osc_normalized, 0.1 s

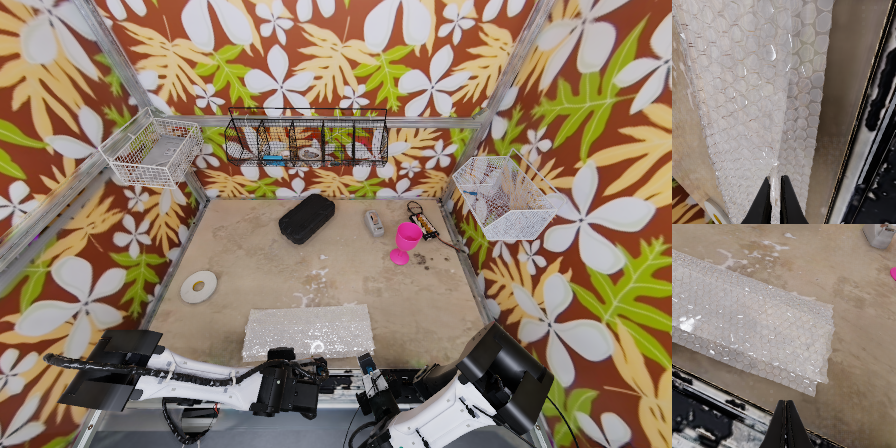R 43 -139 78, 78 24 -58, 38 -92 13, 0. L 75 83 47, 55 3 -83, -83 -4 -55, 8. Camera -47 -56 796, 63 0 -78, 0 -100 0

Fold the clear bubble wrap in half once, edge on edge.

[0.000, 0.000, 0.000, 0.004, 0.001, -0.002, 0.99, 0.004, -0.001, 0.006, -0.003, -0.007, 0.001, 1.00]
